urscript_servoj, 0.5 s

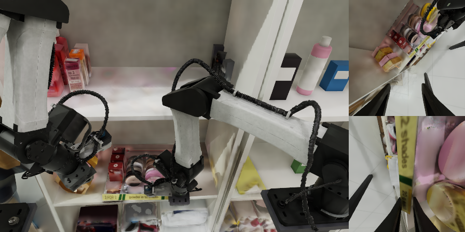R joints 43 180 81 25 14 -47, 294 -90 13, 36 0 -93, 93 -3 36, 22. L joints -35 126 13 52 -9 21, 224 182 252, 49 -16 -86, -73 -61 -30, 60. Camera -230 13 769, 79 -11 -60, -10 -99 5
servoj([0.7560, 3.1500, 1.4088, 0.4418, 0.2460, -0.8179]) # right
rq_move(195) # right
servoj([-0.6188, 2.1952, 0.2352, 0.9104, -0.1507, 0.3676]) # left
rq_move(92) # left

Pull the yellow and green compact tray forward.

servoj([0.7545, 3.1508, 1.4105, 0.4052, 0.2453, -0.8120]) # right
rq_move(228) # right
servoj([-0.5769, 2.7495, 0.5231, 1.1980, -0.0997, 0.7748]) # left
rq_move(108) # left
